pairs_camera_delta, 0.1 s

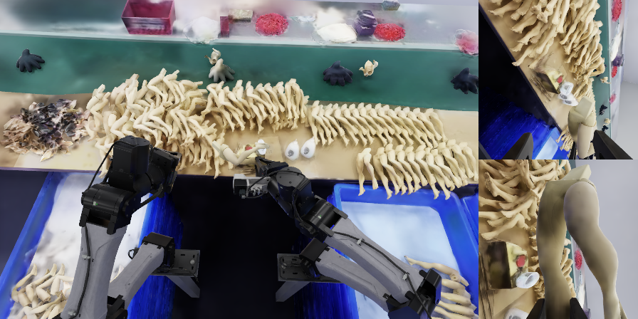R 54 10 815, -45 -55 70, 10 -81 -58, 20. L -166 11 744, 31 -26 92, 31 -88 -35, 49. Camera 951, 1 -52 -85

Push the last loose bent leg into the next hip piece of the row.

R: position x=+17 y=-8 z=+25 rotation rx=-2.7 ry=-0.9 rz=+7.6 grip=-20 | L: position x=-31 y=-18 z=+35 rotation rx=+1.7 ry=-9.2 rz=+1.0 grip=+1
